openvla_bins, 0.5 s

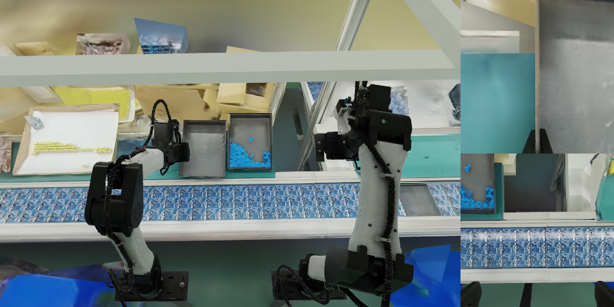R 277 -6 709, 1 15 99, 100 -1 -1, 94. L -177 -7 1004, 18 -6 98, 98 -5 -18, 2. Camera 866, -1 -57 -82

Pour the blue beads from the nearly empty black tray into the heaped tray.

128 128 128 128 128 128 255 129 128 128 128 129 128 116
